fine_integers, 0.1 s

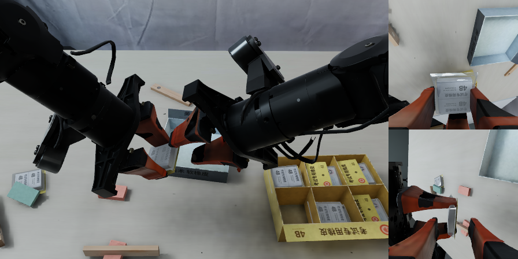R 284 1 154, 19 77 -61, 5 -63 -77, 39. L 283 45 131, 10 -57 -81, 98 -10 18, 40. Camera -11 -12 476, 71 2 -71, 2 -100 -1
28386,80,15379,-22405,476,-2438,3949,28301,4450,13075,19570,16773,-4263,3997

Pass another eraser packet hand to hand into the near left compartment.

28289,210,15391,-22368,484,-2469,4000,28162,3263,14671,19347,16660,-4243,0
